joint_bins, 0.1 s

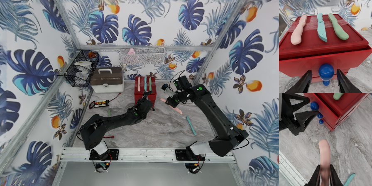R joints 27 82 96 -76 -10 -18, 274 -136 274, 33 35 -88, 73 -69 0, 17. L joints -54 92 57 8 -42 -18, 352 13 195, 93 -14 -34, -16 -99 -2, 49. Camera -127 56 862, 63 0 -77, 0 -100 0

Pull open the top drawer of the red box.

128 128 128 128 128 128 0 128 129 129 129 127 128 138
